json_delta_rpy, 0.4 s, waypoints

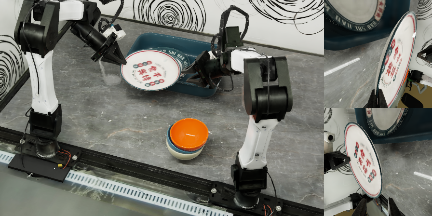R 292 -49 172, 14 80 -58, -12 -57 -81, 27. L 315 180 151, 3 -78 -63, -3 -63 78, 3. Camera -765 -302 1089, 68 22 -70, 31 -95 0

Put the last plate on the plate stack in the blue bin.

{"right": {"grip": 0.32}, "left": {"position": {"x": 5.2, "y": 0.9, "z": 5.3}, "rotation": {"roll": -3.5, "pitch": 2.6, "yaw": -1.9}, "grip": 0.00}}
